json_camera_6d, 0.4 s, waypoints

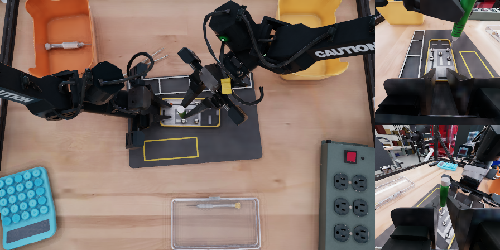R -3 -29 623, -72 63 28, -62 -77 15, 14. L -49 -31 703, 83 12 55, -2 98 -19, 21. Camera 699, -1 -19 -98
{"right": {"position": [-0.003, -0.029, 0.623], "rotation": [-0.312, 0.065, -0.948, -0.618, -0.772, 0.150], "gripper": 0.014}, "left": {"position": [-0.049, -0.031, 0.703], "rotation": [0.559, -0.148, -0.816, -0.020, 0.981, -0.192], "gripper": 0.021}}

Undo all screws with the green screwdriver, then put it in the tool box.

{"right": {"position": [-0.004, -0.040, 0.625], "rotation": [-0.390, -0.116, -0.914, -0.182, -0.963, 0.200], "gripper": 0.000}, "left": {"position": [-0.049, -0.031, 0.703], "rotation": [0.559, -0.148, -0.816, -0.020, 0.981, -0.192], "gripper": 0.020}}
